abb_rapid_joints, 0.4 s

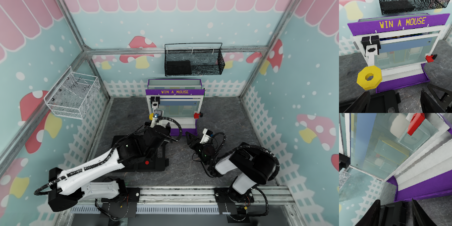R joints 45 94 13 77 18 60, 299 -76 134, 88 47 -6, 20 -48 -85, 41. L joints -64 65 68 -35 -46 -22, 249 83 325, 91 -20 -38, -22 -97 -3, 69. Camera -126 37 881, 62 1 -78, 0 -100 -1
T_ROB_R: MoveAbsJ [45.4,94.3,13.5,77.2,17.5,60.0], vmax, fine, tool0;
T_ROB_R: g_MoveTo 41.1;
T_ROB_L: MoveAbsJ [-63.7,64.9,68.1,-35.2,-46.0,-22.0], vmax, fine, tool0;
T_ROB_L: g_MoveTo 69.5;

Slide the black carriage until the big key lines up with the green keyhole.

T_ROB_R: MoveAbsJ [44.9,92.5,12.9,72.6,5.8,48.1], vmax, fine, tool0;
T_ROB_R: g_MoveTo 37.7;
T_ROB_L: MoveAbsJ [-67.0,56.7,56.9,-32.9,-56.2,-27.1], vmax, fine, tool0;
T_ROB_L: g_MoveTo 69.6;
